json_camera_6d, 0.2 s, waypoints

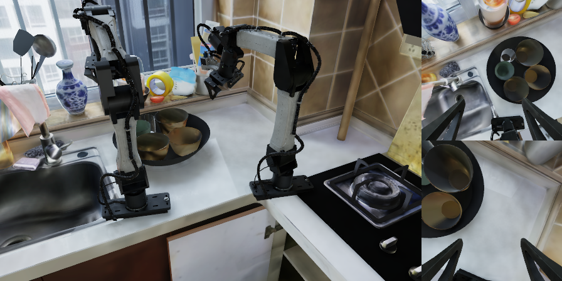R 38 -184 1199, -16 59 79, 69 -51 52, 93. L -317 -196 1051, -8 50 86, 100 1 9, 93. Camera 898, 0 -85 -53
{"right": {"position": [0.038, -0.184, 1.199], "rotation": [-0.706, -0.630, 0.323, 0.688, -0.505, 0.521], "gripper": 0.093}, "left": {"position": [-0.317, -0.196, 1.051], "rotation": [-0.040, -0.867, 0.496, 0.996, 0.006, 0.090], "gripper": 0.093}}

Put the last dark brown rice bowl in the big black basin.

{"done": true}
